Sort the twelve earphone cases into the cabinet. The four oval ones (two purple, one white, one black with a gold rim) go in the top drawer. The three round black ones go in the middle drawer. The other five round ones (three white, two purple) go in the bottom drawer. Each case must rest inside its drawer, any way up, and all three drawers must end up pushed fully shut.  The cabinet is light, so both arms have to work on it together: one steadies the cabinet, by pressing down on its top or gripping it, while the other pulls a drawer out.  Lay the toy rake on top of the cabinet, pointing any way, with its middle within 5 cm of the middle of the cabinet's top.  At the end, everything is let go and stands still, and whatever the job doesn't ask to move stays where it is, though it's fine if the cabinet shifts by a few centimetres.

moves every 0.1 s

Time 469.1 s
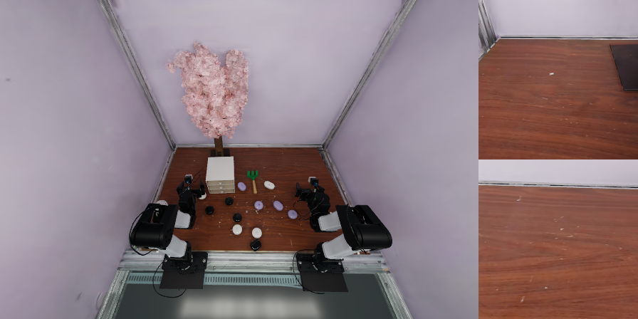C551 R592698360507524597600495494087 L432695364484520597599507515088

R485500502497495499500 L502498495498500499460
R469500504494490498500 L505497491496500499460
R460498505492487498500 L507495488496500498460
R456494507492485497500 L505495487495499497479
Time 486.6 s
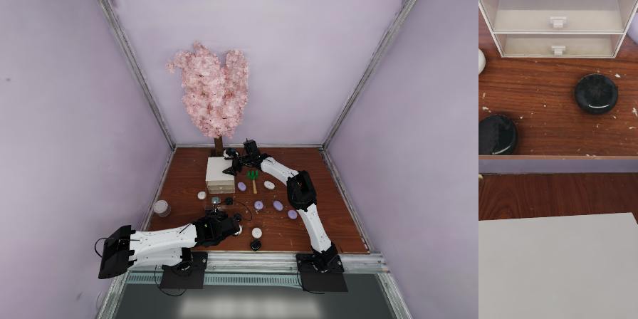C551 R477684384409542508507498600087 L473693322497559581600500504009

R502504501499502498500 L498499497
R502503501 L498498498
R502504501 L498498498
R502503501 L498499498
R502503501 L498498498
R502503501 L498498498
R502503501 L498498498
R502503501 L498498498
R502503500 L498499498
R502503501 L498499498
R502503501 L498499498
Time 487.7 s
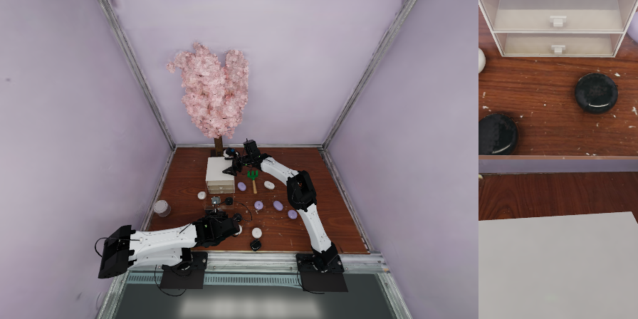C551 R477684384409542508508498600087 L473693321497559581600500504009

R502502501 L498499499
R501502501 L498498499
R501502501 L498499499
R509490497497504494473 L498498499501500500540
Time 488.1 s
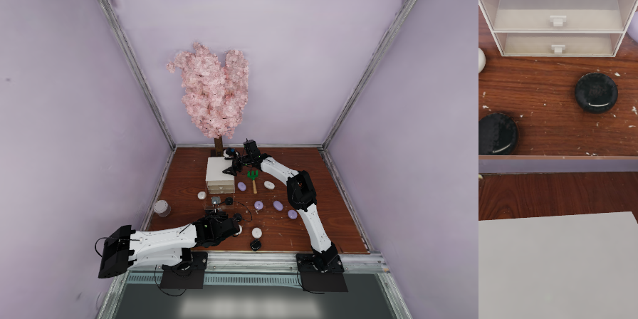C551 R477684383410542507508499600082 L473693321497559581600500504014

R517478493494506489473 L498498499501500500540
R517477496496507489485 L498498499501500500536
R529474495496508489500 L493490492499500502508
R539472492497509490500 L489482484497500503500
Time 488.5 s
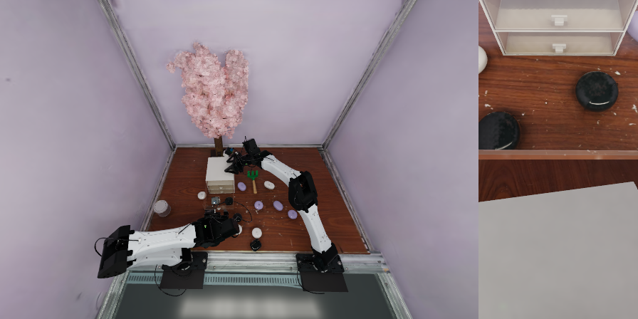C551 R481684381417555510514503599061 L473691320498559580600500503055

R539470491498508491500 L487479483497500503500
R545472494498509492500 L477478488494499501500
R547473498500509492500 L466480494491499500500
R546474498501508494500 L465480496489500498500
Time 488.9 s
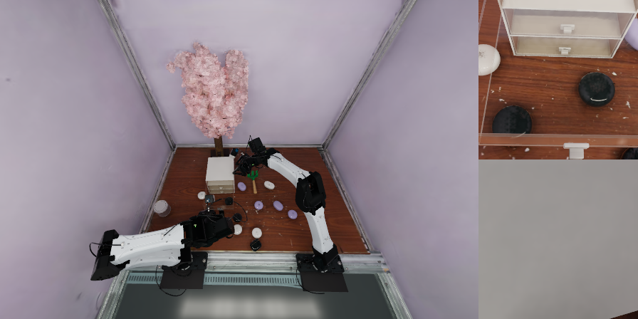C551 R495686378428568512525509597061 L468682317500563578600494505055

R545472499502507494500 L464485498490501500500
R544473500503507495500 L466492497490504503500
R540471501505506496500 L468498497490505505500
R541472501505506495500 L472500498491506505500
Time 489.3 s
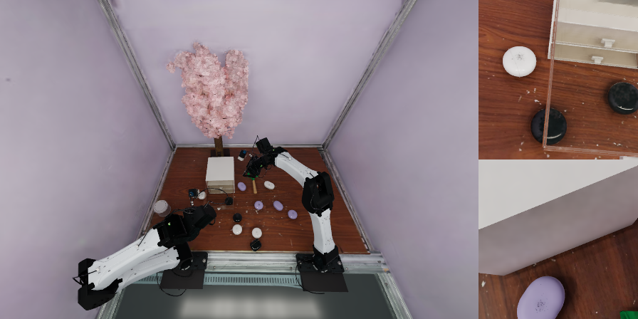C551 R509689376440579513534511593061 L455676319499567574599490511055

R540473503505506495500 L477501498493506504500
R538475504505505495500 L482502499494507504500
R539479503505505495500 L484503499495507503500
R539482502505505494500 L485504501496507503500
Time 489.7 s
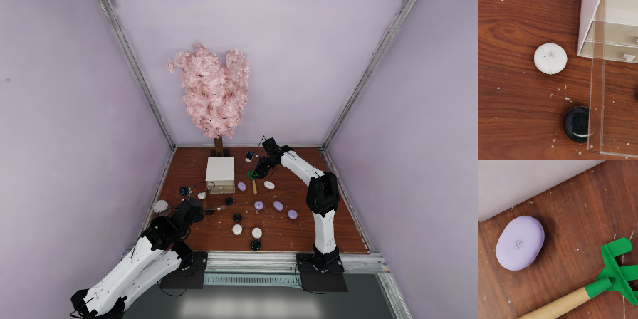C551 R522692375452587513541509591061 L446676319495571570599493514055

R536482502505505495500 L488503502497507502500
R535484502505505494500 L489505503498507502500
R535487501505505494500 L490507505499507501500
R533488501505505494500 L490508507500506501500
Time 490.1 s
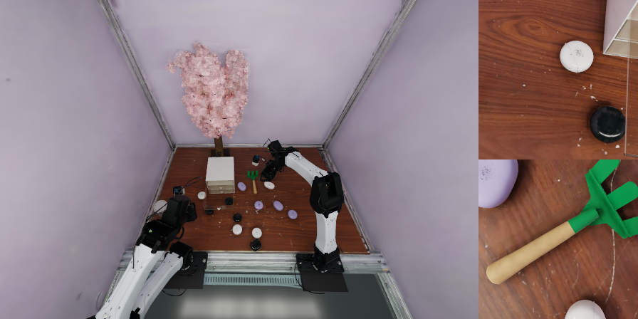C551 R535698372465593510547508588061 L438677319492573567598495517055

R531493500504504493500 L486512509500505502500
R527495500504504493500 L484513512501505503500
R524497500504504494500 L483513513503504503500
R514489503506503498500 L494507512504506502500
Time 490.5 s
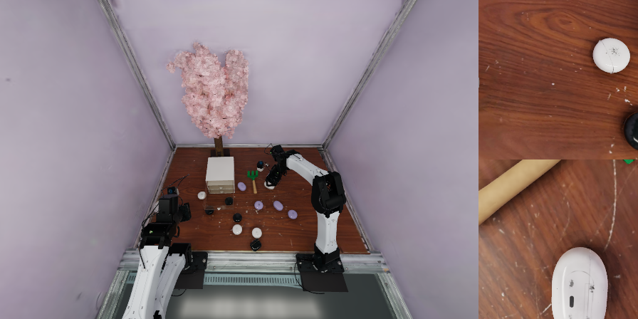C551 R544705368479598506551506586061 L430682320487575564598499522055

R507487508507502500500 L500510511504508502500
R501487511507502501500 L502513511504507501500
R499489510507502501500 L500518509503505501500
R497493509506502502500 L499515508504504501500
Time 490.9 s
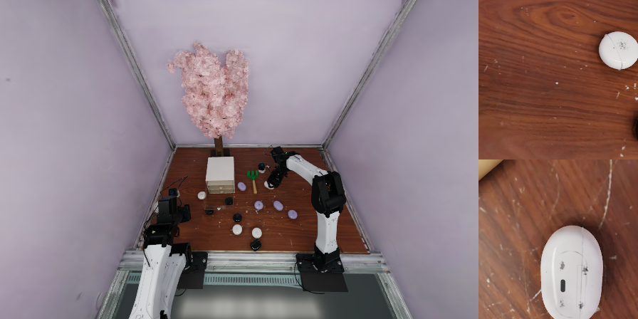C551 R548707368485599506552503585061 L430687320487576564598500519055

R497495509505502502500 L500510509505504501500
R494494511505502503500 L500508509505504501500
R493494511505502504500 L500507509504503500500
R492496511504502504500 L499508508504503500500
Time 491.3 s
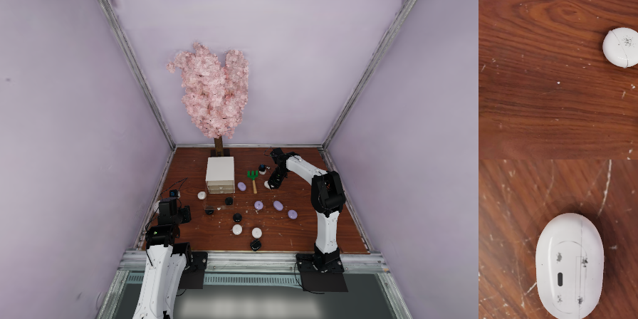C551 R549709367489599505553502585061 L429690321488575565598500518055

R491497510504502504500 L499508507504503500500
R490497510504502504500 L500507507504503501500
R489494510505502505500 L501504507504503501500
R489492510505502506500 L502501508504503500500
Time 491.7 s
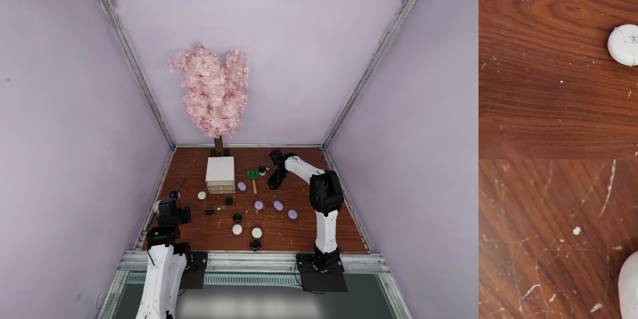C551 R550711367491600504554502584061 L428692321487575565598501519055

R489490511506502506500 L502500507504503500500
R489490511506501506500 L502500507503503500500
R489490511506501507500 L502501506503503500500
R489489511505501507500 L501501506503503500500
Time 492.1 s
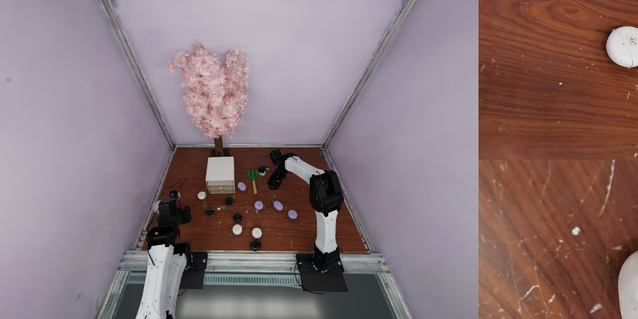C551 R550711367492600504554501584061 L428692321488575565598500518055

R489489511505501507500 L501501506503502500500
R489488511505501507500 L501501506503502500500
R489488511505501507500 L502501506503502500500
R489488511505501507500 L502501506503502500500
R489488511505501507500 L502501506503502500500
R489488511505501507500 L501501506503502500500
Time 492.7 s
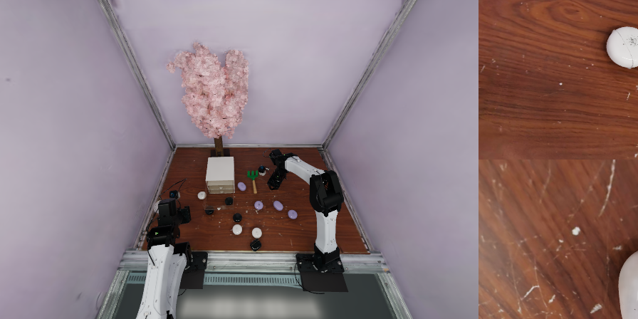C551 R549711367491600504554501584061 L428692321488575565598500518055

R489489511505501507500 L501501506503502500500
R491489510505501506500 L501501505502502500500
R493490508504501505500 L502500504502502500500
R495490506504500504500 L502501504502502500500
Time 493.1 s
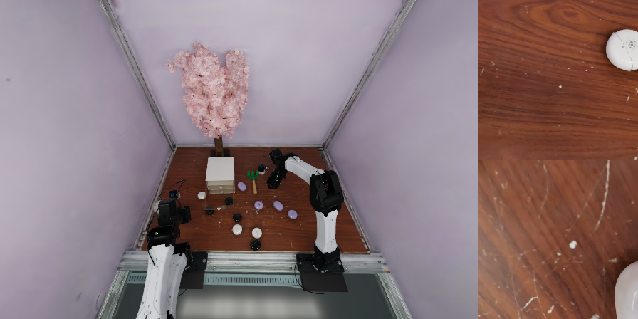C551 R548711368489599506554501584061 L428692322488574566598500518055

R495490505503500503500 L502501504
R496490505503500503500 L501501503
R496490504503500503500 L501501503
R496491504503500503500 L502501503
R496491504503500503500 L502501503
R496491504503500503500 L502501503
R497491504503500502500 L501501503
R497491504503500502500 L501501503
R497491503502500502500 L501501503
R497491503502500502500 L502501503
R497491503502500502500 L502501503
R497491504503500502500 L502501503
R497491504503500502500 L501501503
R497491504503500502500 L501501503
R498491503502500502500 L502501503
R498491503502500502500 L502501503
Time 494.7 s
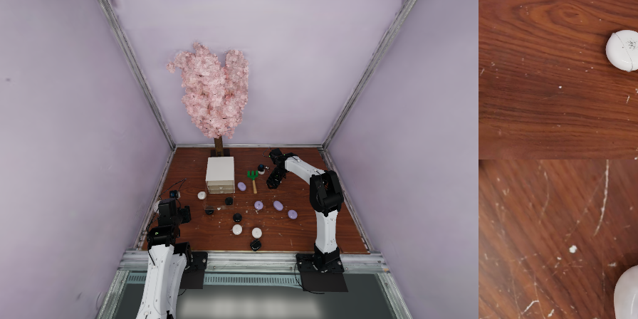C551 R547711369487599506554502584061 L428692322488574566598500518055

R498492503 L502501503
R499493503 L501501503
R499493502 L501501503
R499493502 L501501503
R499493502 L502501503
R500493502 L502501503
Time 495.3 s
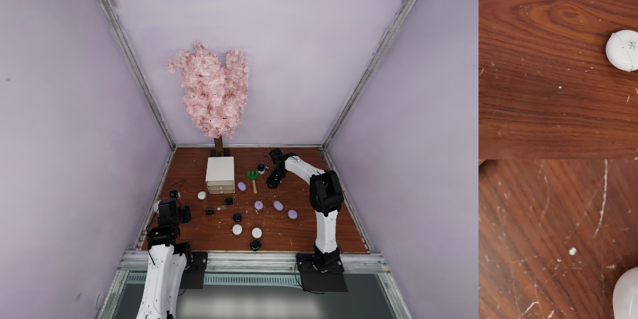C551 R547711369487599506554502584061 L428692322488574566598500518055

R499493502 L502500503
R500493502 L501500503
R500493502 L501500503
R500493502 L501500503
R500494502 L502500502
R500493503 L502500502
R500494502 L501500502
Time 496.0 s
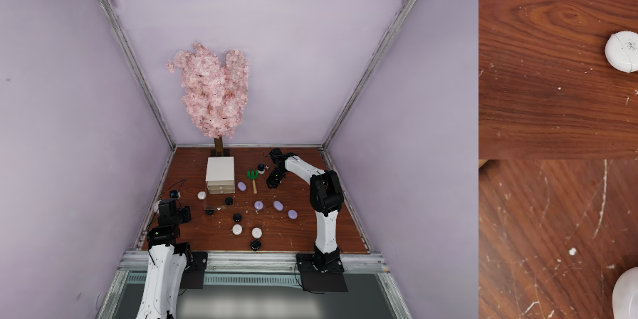C551 R547710369486599507554502584061 L428692322488574566598500518055

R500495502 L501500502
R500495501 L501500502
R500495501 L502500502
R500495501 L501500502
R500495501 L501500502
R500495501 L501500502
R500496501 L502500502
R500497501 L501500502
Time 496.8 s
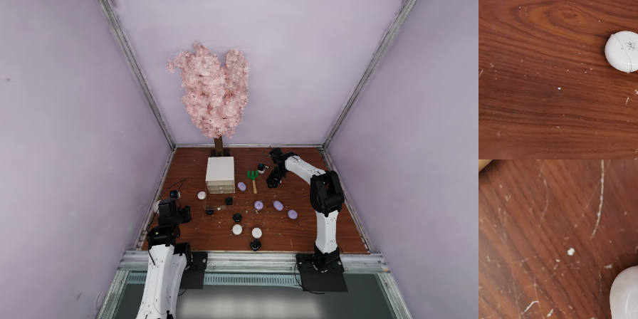C551 R547709369486599507554501584061 L428692322488574566598500518055

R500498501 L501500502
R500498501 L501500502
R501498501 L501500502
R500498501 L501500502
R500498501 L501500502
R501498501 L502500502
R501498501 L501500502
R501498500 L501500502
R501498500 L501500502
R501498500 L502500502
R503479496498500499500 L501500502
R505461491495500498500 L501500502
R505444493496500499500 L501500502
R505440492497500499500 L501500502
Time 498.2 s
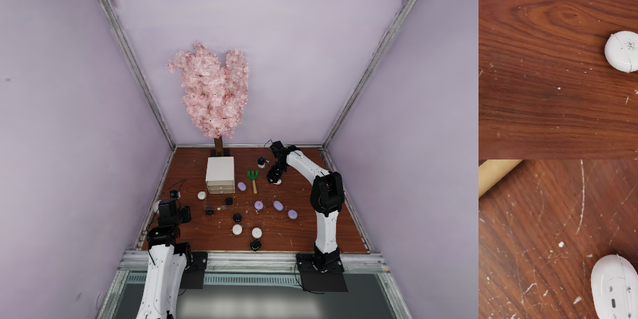C551 R546696372485598510554500584061 L428692322488574566598500518055

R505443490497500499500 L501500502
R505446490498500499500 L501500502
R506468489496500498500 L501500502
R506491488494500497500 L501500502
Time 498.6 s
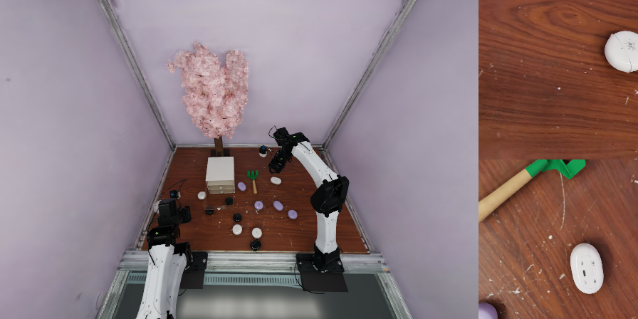C551 R545677373483597516554496584061 L428692322488574566598500518055

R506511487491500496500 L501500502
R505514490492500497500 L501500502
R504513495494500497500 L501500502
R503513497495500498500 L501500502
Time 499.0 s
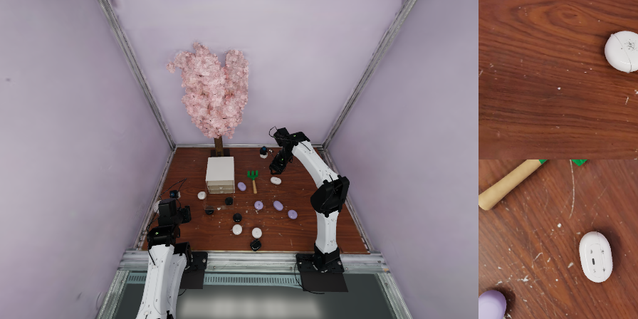C551 R546677370484598512554498584061 L428692322488574566598500518055

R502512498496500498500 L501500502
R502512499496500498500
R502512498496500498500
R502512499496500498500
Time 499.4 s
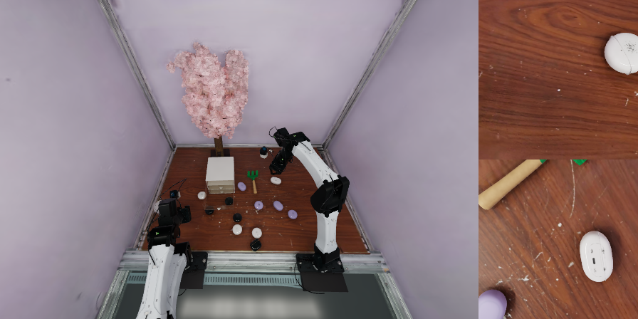C551 R546677370484598512554498584061 L428692323488573567598500518055

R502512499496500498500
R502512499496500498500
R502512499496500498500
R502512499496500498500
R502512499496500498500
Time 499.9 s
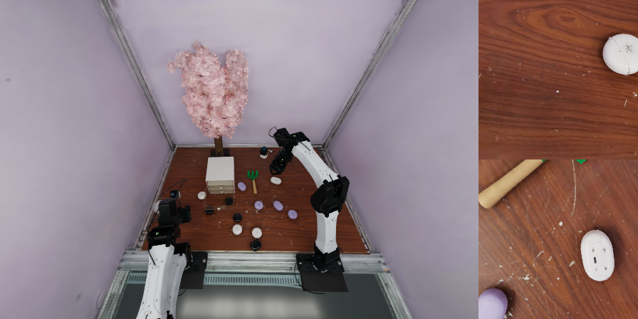C551 R546677370485598511554499584061 L429692323488573567599500517055

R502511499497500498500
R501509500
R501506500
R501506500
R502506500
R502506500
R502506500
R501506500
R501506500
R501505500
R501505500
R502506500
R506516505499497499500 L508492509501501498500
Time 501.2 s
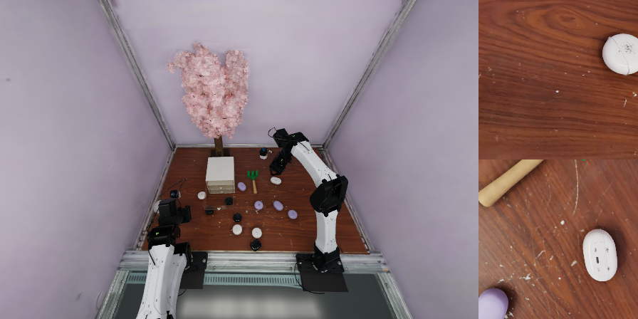C551 R547679370485598510554500584061 L429692323489573567599500516055

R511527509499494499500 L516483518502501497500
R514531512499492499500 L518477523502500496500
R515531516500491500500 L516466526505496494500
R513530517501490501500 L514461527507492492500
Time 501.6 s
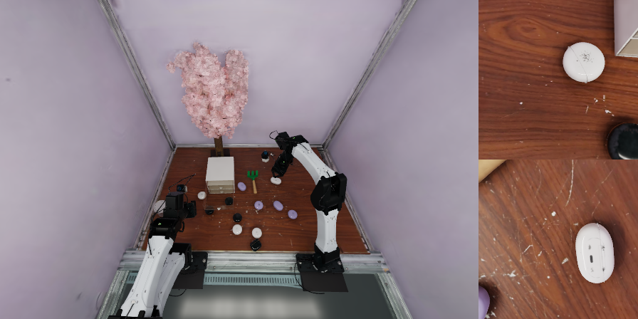C551 R551687372486599507550501587061 L437688328497574567600496509055

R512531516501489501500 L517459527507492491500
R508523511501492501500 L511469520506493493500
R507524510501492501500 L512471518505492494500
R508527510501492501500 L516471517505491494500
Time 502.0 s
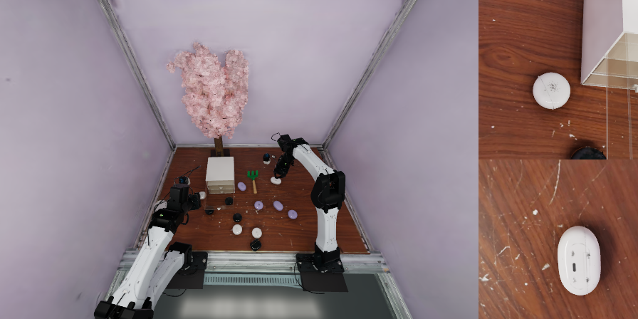C551 R554694375486599506543500590061 L444679334502572570599488509055

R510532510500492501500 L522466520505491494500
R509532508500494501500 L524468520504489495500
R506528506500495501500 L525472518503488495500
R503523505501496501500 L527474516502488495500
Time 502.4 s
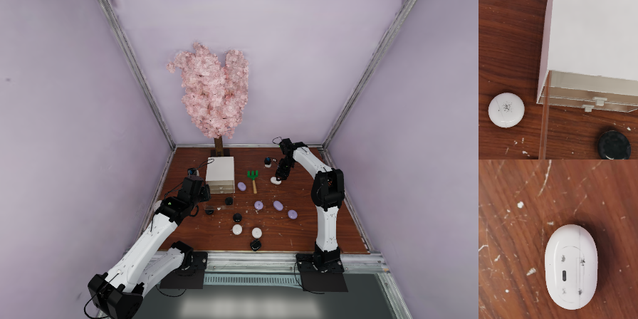C551 R558702377486599505539501592061 L456671339506570571598483509055

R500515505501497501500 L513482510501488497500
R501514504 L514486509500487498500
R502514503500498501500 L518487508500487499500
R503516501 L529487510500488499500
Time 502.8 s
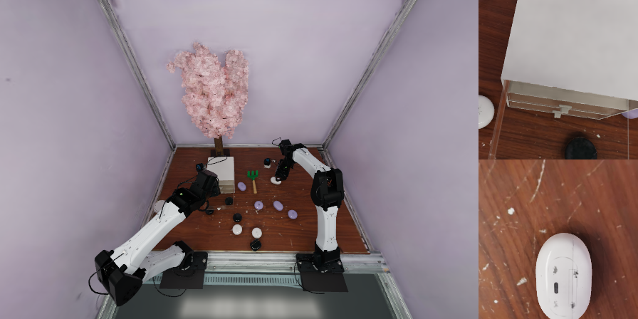C551 R557704378485599506537500593061 L467668342505571570597480514055

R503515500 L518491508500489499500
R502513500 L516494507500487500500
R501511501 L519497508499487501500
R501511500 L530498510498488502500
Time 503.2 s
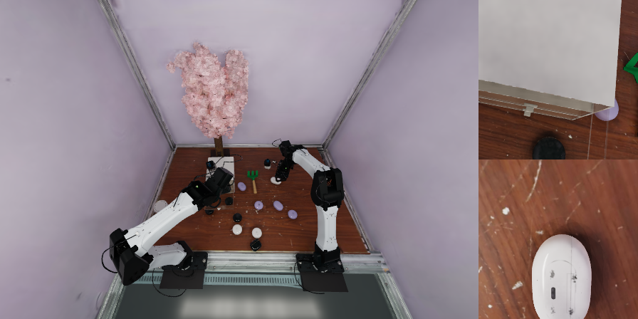C551 R558706379485599507537499593061 L478667344502572569596479519055

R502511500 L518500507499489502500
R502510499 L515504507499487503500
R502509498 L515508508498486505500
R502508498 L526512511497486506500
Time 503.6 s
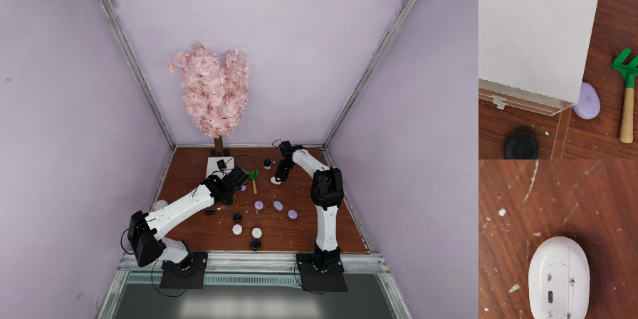C551 R558707379485599507537499593061 L488670347497575567595481525055

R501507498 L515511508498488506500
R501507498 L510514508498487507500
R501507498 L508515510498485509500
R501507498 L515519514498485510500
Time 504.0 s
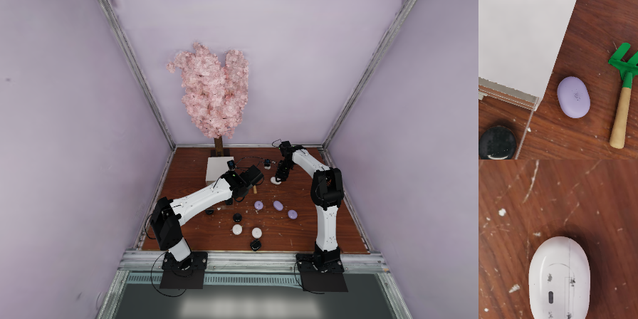C551 R558707379485599507537499593061 L497675350489577563593486534055

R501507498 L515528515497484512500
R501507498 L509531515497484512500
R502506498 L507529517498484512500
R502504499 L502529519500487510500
